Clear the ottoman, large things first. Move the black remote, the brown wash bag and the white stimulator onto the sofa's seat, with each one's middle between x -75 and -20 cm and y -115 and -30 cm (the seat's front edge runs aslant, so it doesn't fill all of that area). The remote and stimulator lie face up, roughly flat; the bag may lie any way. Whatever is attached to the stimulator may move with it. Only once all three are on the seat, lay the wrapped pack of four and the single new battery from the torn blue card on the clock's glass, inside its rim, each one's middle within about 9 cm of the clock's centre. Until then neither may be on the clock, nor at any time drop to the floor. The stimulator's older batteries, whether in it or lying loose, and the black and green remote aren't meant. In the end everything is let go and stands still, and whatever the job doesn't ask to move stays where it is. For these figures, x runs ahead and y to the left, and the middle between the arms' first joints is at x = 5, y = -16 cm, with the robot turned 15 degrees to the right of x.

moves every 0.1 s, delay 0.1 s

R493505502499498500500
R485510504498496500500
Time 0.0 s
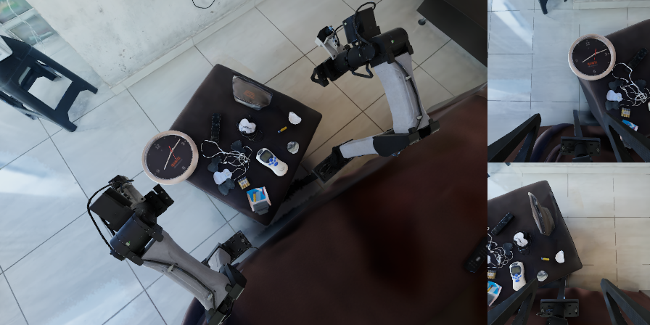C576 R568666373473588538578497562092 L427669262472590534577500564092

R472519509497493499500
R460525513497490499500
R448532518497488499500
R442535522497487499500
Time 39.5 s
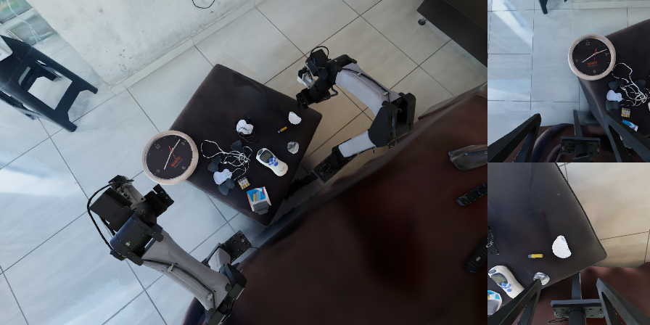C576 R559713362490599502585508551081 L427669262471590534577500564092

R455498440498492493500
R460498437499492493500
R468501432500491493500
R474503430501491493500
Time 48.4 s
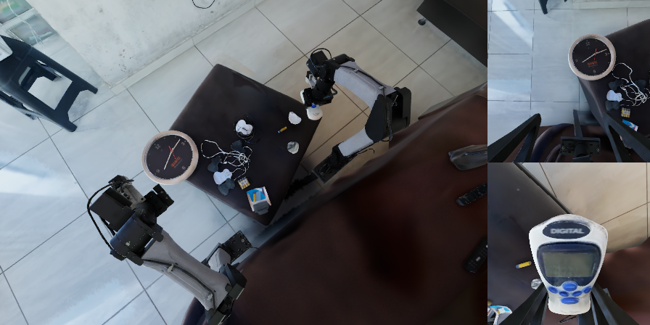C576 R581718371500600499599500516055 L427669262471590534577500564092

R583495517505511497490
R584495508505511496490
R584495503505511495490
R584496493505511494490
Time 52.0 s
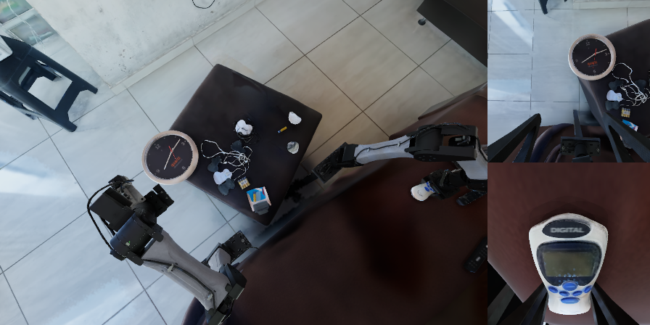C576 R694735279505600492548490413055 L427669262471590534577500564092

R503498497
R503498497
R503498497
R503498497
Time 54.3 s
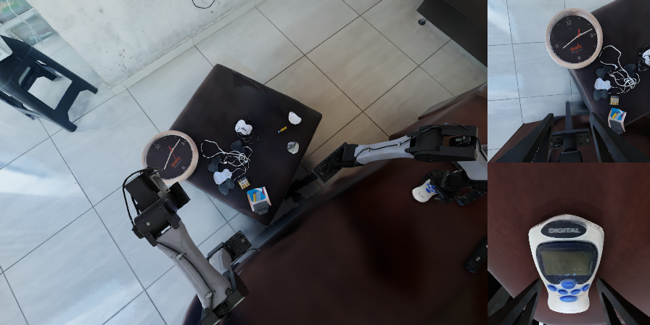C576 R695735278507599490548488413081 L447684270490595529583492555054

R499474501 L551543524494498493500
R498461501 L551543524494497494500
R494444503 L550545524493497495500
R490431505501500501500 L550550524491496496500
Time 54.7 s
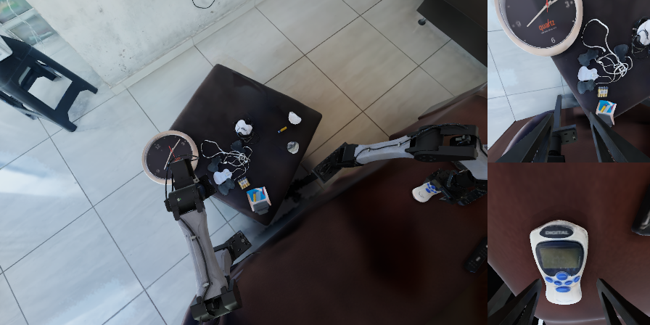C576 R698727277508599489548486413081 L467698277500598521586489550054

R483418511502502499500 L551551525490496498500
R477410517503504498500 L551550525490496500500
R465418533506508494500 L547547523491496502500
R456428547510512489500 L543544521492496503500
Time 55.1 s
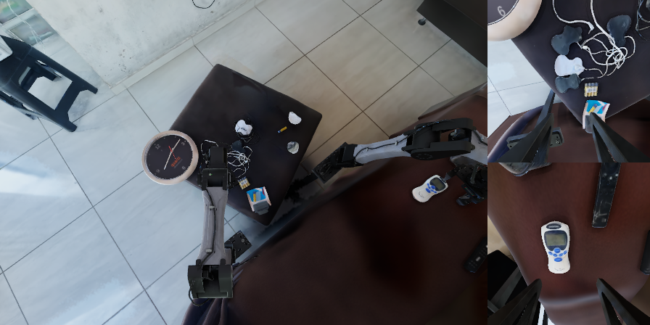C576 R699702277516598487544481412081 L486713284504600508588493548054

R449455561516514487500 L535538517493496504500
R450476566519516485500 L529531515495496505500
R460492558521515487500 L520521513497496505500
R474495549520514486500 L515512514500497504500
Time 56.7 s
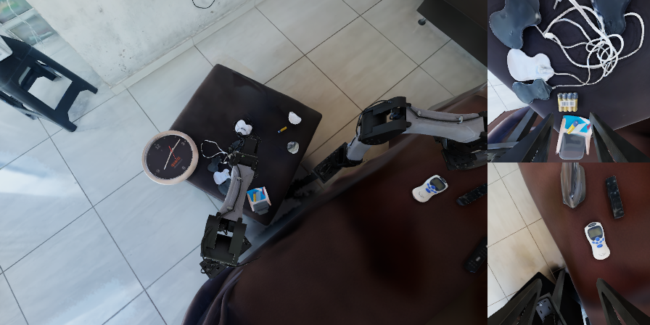C576 R678687305540591507519500402081 L499727291499600502586500550054

L500500497
L500500497
L500500498
hold
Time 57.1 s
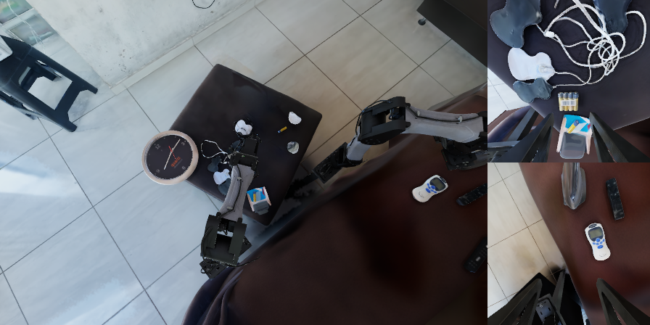C576 R678687305540591508519500402081 L499727291498600501586501550054

hold
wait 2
L502505494
L503510488
L504521485
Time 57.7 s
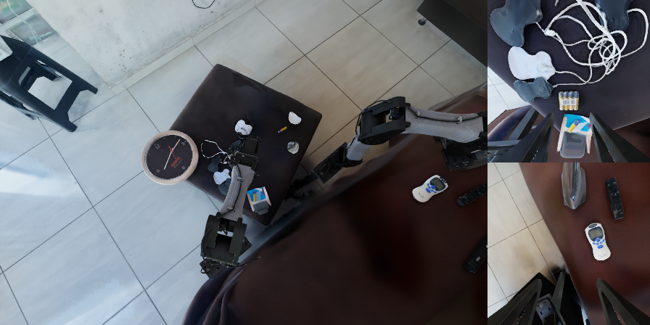C576 R678687305540591508519500402081 L499727290498600500587502550054

L503529486
L502527495503499499500
L502524503505499498500
L502519506505499498500
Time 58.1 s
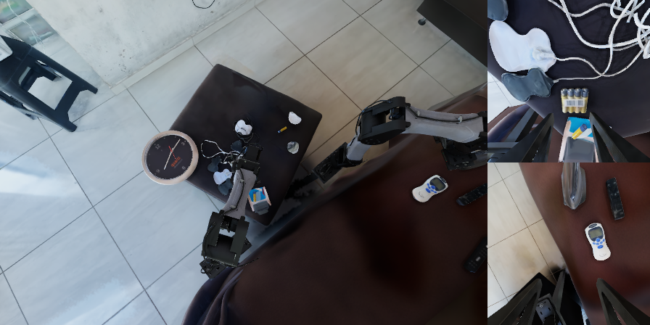C576 R678687305540591508519500402081 L500735285497600498587503550054

L501517504504499499500
L501513503503499499500
L500510501
L500508500
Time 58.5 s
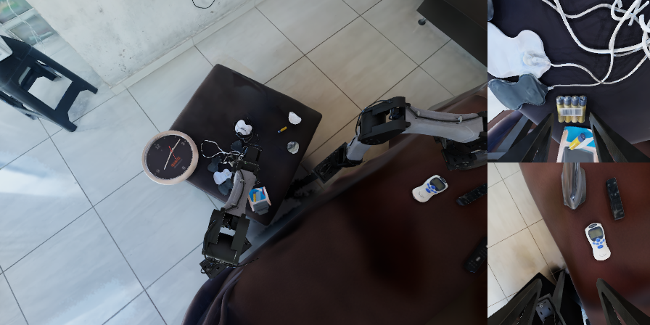C576 R678687305540591508519500402081 L500737287498600500586502551054

L499508499
L499507498
L499507498
L499506498
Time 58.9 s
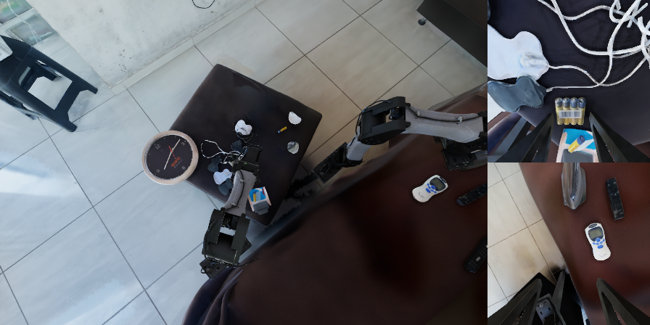C576 R678687305540591508519500402081 L500739286498600500586502551054

L500503500
hold
hold
hold
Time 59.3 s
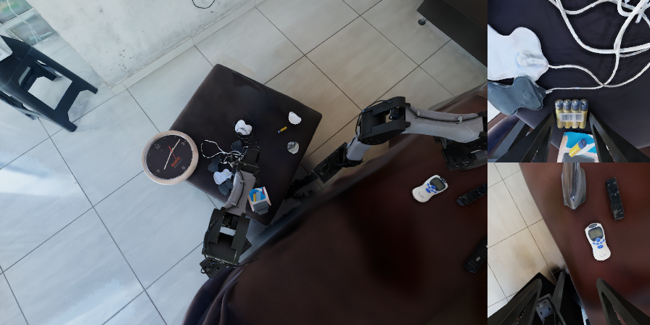C576 R678687305540591508519500402081 L500739286498600501586501551054

hold
hold
L500500499500500500494
L500500499500500500494
L500499500500500500488
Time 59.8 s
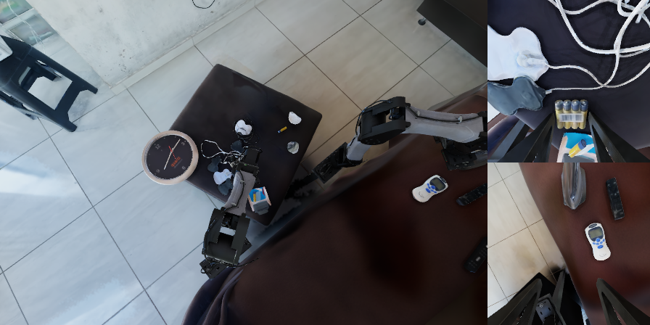C576 R678687305540591508519500402081 L500739286498600501586501551046

L500499499500500500488
L500499499500500500488
L500499499500500500488
L500499499500501500494
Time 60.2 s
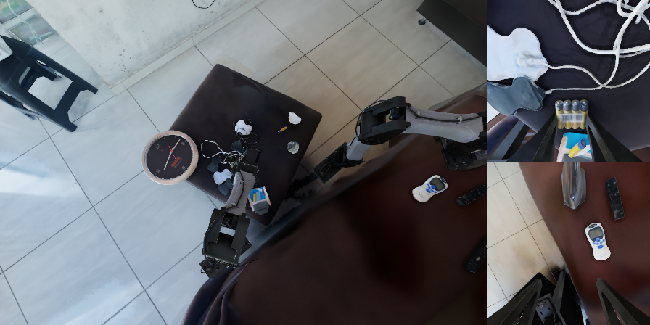C576 R678687305540591508519500402081 L500739286498600501586501551041

L500499499500501500494
L500499499500501500494
L500499500500501500504
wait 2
L500493499
L500487499
L500472500
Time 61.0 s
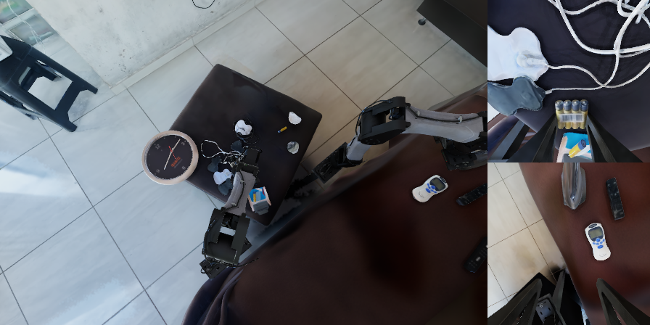C576 R678687305540591508519500402081 L500739286498600501586501551041

L500458500
L489443510
L478436517
L454448524
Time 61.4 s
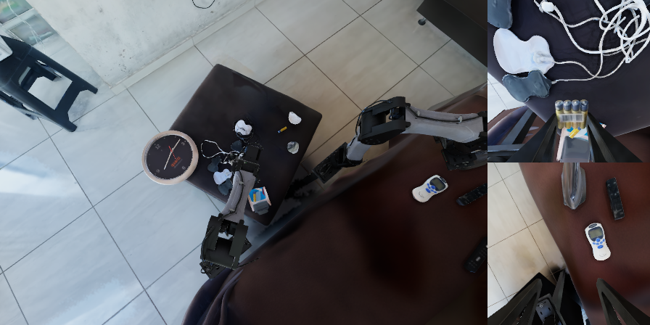C576 R678687305540591508519500402081 L497725290499600503586500551041

L436462527
L426478528496502501500
L427491531495505500500
L429498533495507500500
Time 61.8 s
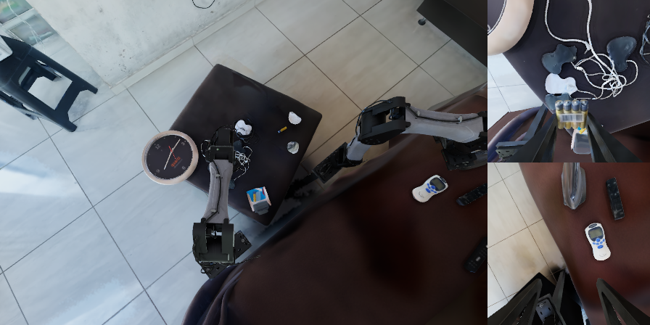C576 R678687305540591508519500402081 L473718301498600503583500556041

L429499534496508499500
L430496535498507499500
L430496535499507499500
L435500531498507499500
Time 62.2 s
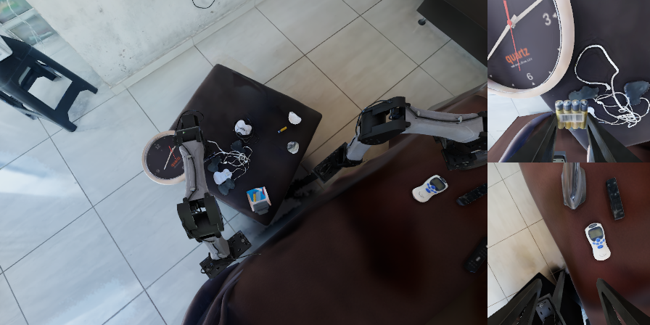C576 R678687305540591508519500402081 L448717314497600503584501555041

L441504528497506498500
L453515519496506498500
L462523513496505497500
L478530503496504497500
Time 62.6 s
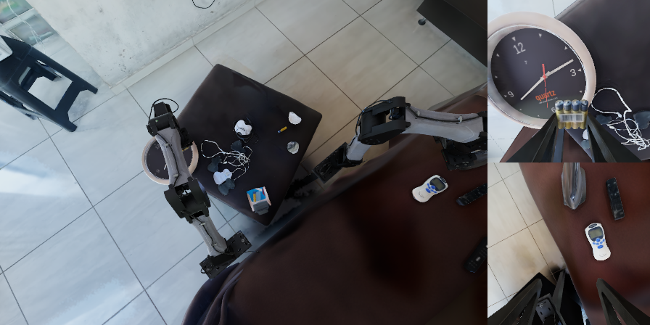C576 R678687305540591508519500402081 L433721322497600503585501553041

L488531502497503497500
L495526501499503498500
L496524504
L495520505
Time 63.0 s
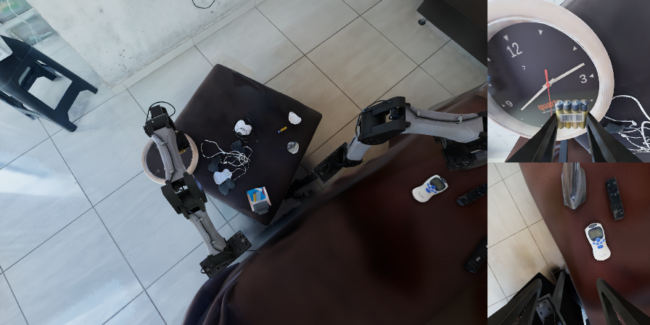C576 R678687305540591508519500402081 L431728320499600498586502551041

L495512507
L495508508
L495507506
L496508505
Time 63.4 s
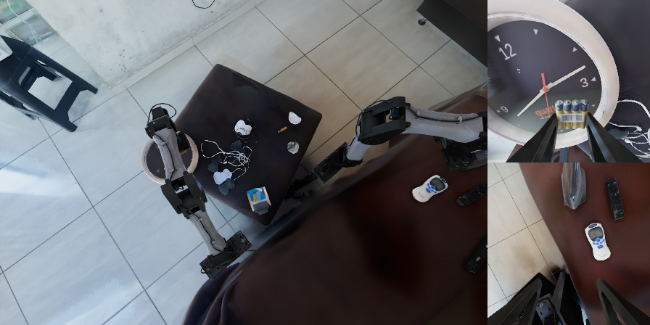C576 R678687305540591508519500402081 L431729321499600499586502551041

L496507504
L496507504
L497506502
L497504502
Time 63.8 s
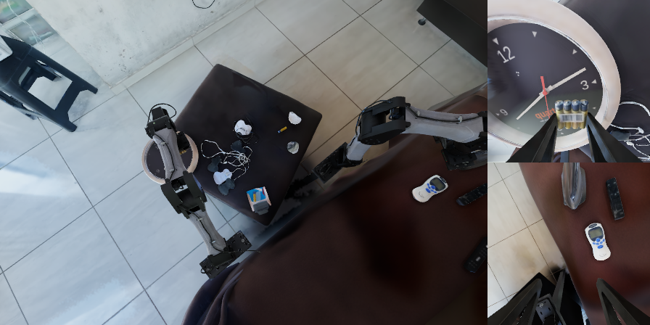C576 R678687305540591508519500402081 L430731322499600499587502550041

L499499502
L500498502
L501498502
L501498502
L501498502
L501498502
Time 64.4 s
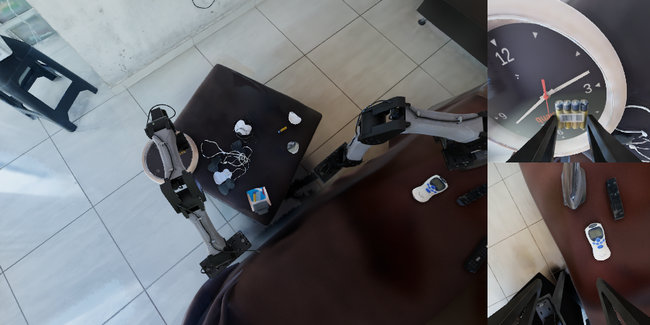C576 R678687305540591508519500402081 L430731322499600499587501550041

L500498502
L500498501
L500498501
hold
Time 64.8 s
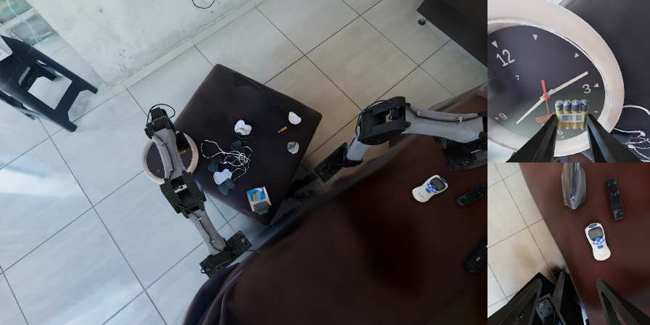C576 R678687305540591508519500402081 L430731322499600500587501550041

hold
L500499500500500500519
L501500499500500500519
L501500499500500500512
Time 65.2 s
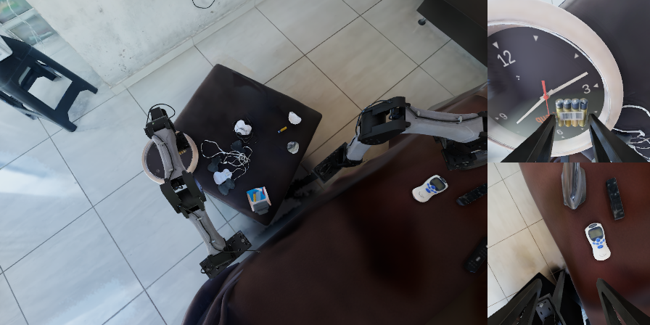C576 R678687305540591508519500402081 L430731322499600500587501550058

hold
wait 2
L501495499502500501500
L501489499504500502500
L501475499504500502500
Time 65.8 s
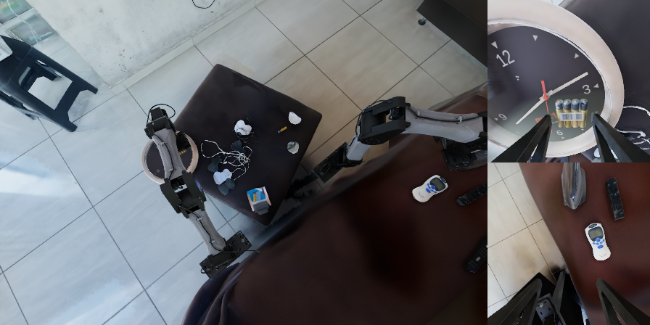C576 R678687305540591508519500402081 L430732322499600501587501550059

L500460500504500502500
L507444496504501501500
L515431491504502500500
L539442473502506497500
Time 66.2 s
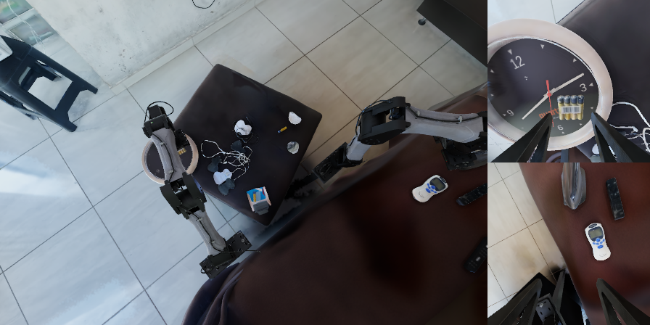C576 R678687305540591508519500402081 L430721323498600505587499550059

L558452459501510495500
L574470452501513494500
L577484460504515493500
L572497466506514493500
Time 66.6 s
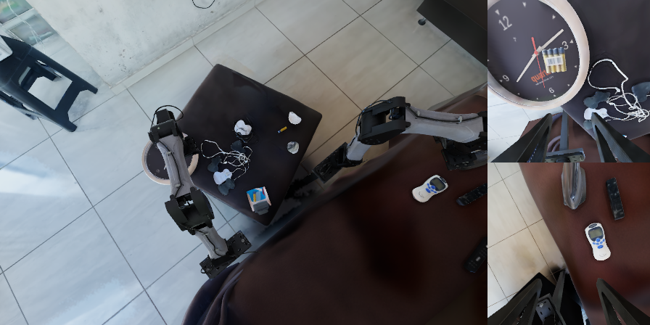C576 R678687305540591508519500402081 L453714306506600501592494539059

L568502469507513493500
L567503469508513493500
L568502470509513493500
L568505470508512492500
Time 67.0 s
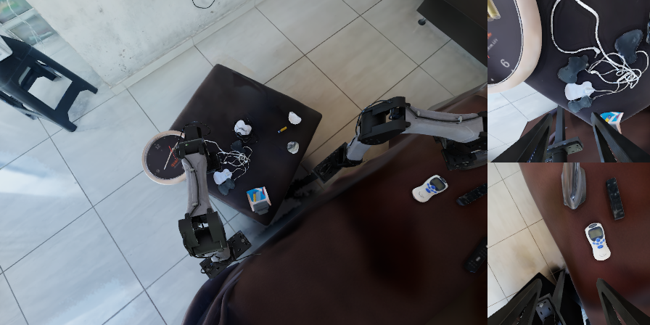C576 R678687305540591508519500402081 L475717293513599501596487523059

L567509470506510492500
L562512471504508491500
L558513473503507491500
L549511478503504492500
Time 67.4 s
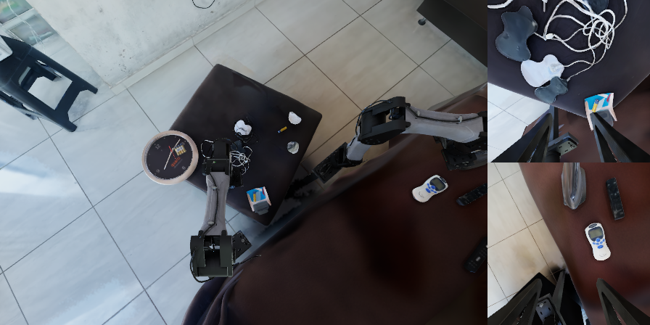C576 R678687305540591508519500402081 L492722282520598499597480511059

L542508483502503493500
L532504488502501494500
L525502492502500495500
L515499495502499496500
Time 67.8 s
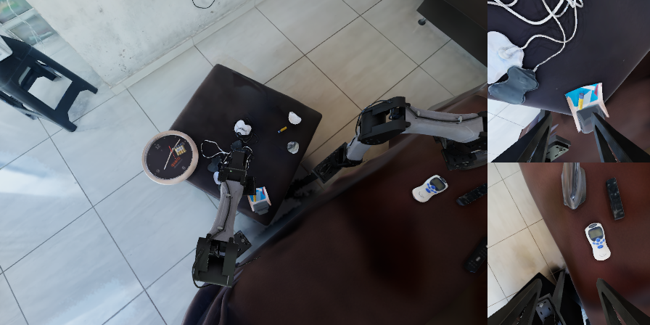C576 R678687305540591508519500402081 L503726277524597497597476505059

L508497497502498497500
L504496498502498498500
L503496498502498499500
L503496497
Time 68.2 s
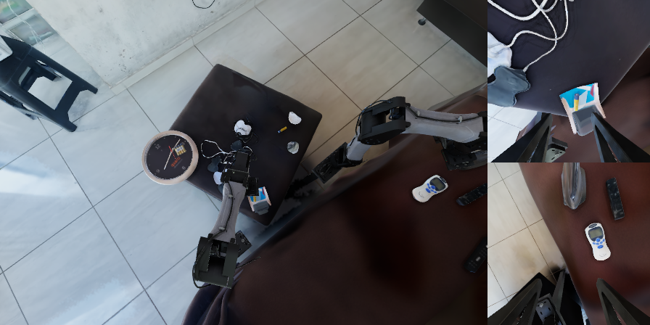C576 R678687305540591508519500402081 L505727277525597498597475506059

L503495497
L503496497
L502498499
hold
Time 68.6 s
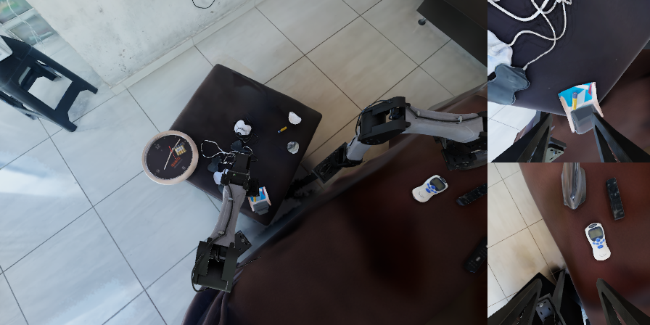C576 R678687305540591508519500402081 L505725277526597500596474506059

hold
hold
L505506496500501500462
L509511492500503500462
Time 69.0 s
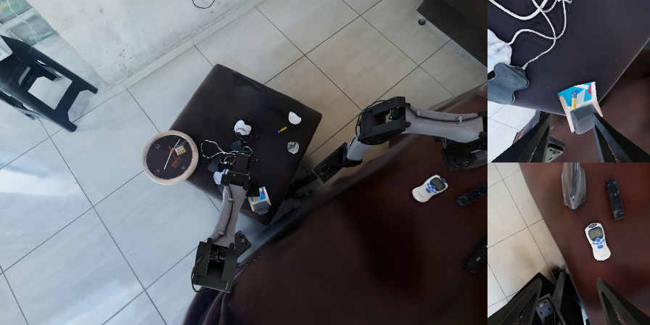C576 R678687305540591508519500402081 L506726277526597500596474507040

L511520492500503500481
L512525497
L510524502
L508524505
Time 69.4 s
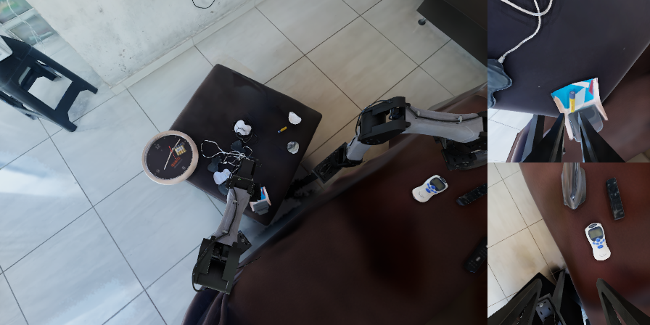C576 R678687305540591508519500402081 L509732273526597498597474503021

L505520507
L503517506
L502511505
L501508503
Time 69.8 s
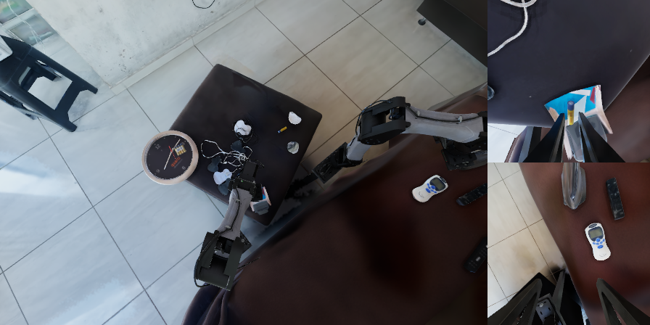C576 R678687305540591508519500402081 L511736274527596500596473504021

L500507501
L499507500
L499507499
L499506499
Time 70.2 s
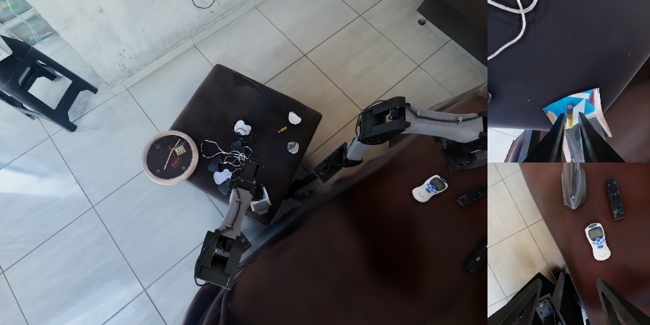C576 R678687305540591508519500402081 L511737274527596500596473504021

L499504500
hold
hold
hold
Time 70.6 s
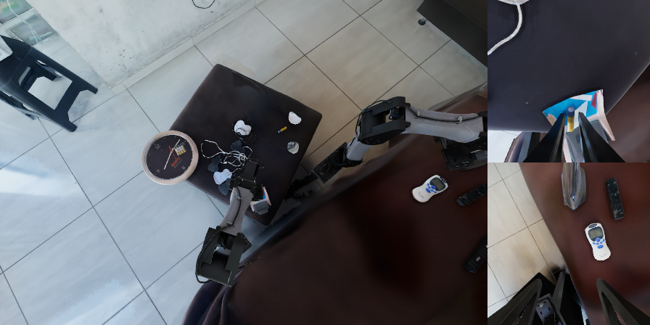C576 R678687305540591508519500402081 L511738274526596499596474504021

hold
L499500500500500500495
L499500500500500500495
L499500500500500500490
L499500500500500500491
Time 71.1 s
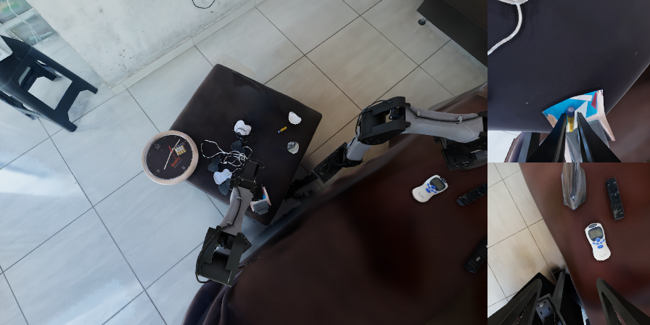C576 R678687305540591508519500402081 L511738274526596499596474504013

L499500500500500500493
L499500500500500500494
L499500500500500500495
L499500500500500500495
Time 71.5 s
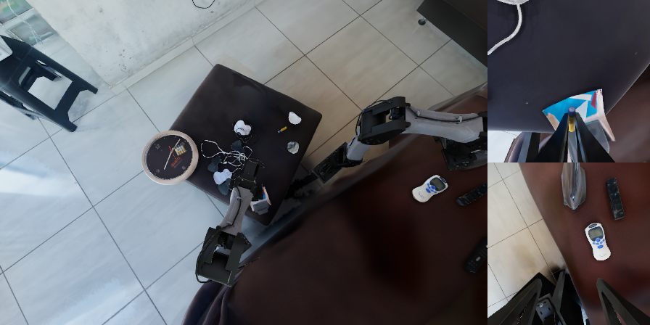C576 R678687305540591508519500402081 L511738274526596499596474504010

L500500499500500500505
hold
hold
hold
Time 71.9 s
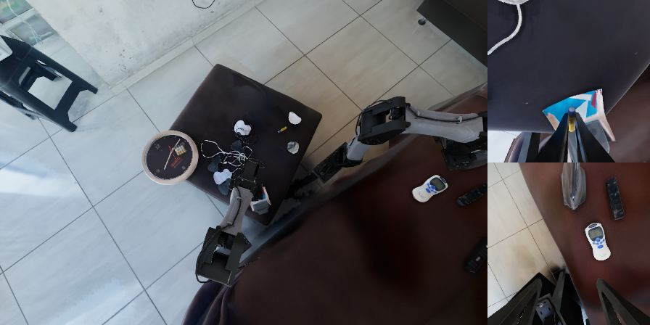C576 R678687305540591508519500402081 L511738274526596499596474504010

L499493500
L499487500
L500473500
L500458501
L488443507503500501500
L476435512505500502500
L451448516505499505500
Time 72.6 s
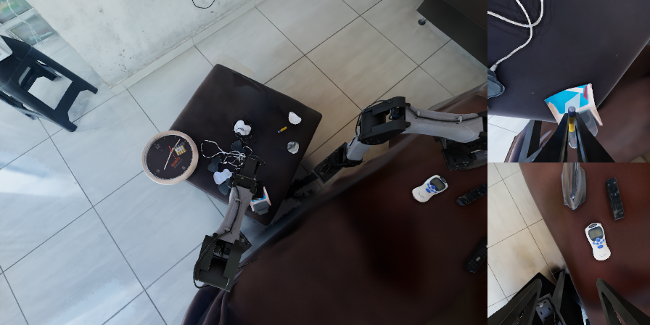C576 R678687305540591508519500402081 L509726277527596502596473505010

L433463518504499509500
L422479519502501511500
L420486521502503512500
L420492524500505512500
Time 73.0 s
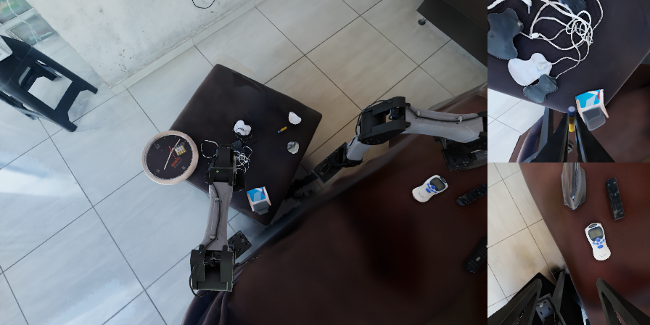C576 R678687305540591508519500402081 L487718286521597509597478512010

L420494525499506512500
L420493526498506512500
L421492526497506511500
L422492525495505510500
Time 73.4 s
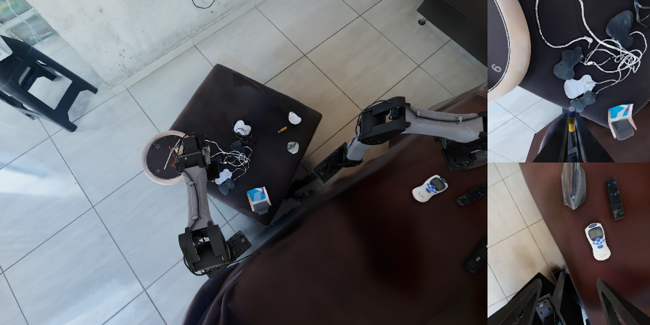C576 R678687305540591508519500402081 L457718297510599508598489513010

L422493523494505509500
L428497519492505508500
L434500514491504507500
L448510508491504505500
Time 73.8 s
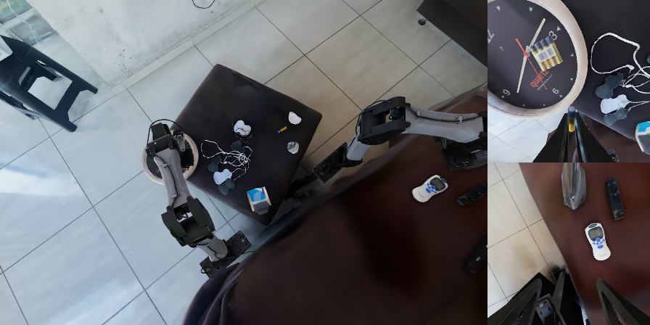C576 R678687305540591508519500402081 L436718306504600506599496514010

L458517504491504503500
L475523497492503502500
L485525496494503502500
L492519496497503502500
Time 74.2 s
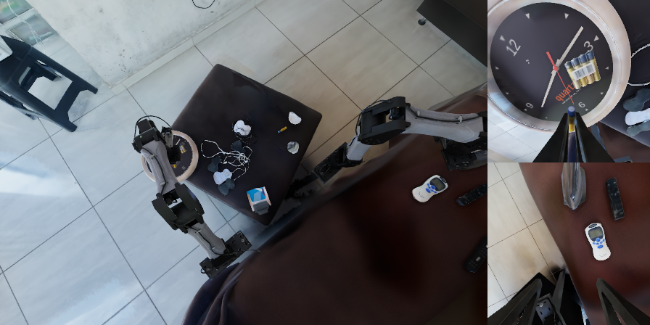C576 R678687305540591508519500402081 L426726308503600500599498513010

L494517498498502502500
L494513499
L494509499
L494506499
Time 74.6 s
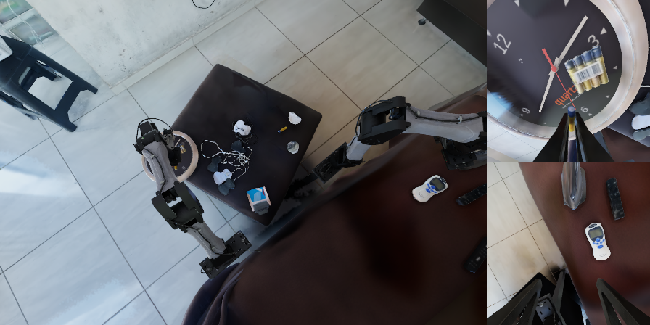C576 R678687305540591508519500402081 L426729308502600500599498512010

L495505498
L495505498
L495505498
L495504498
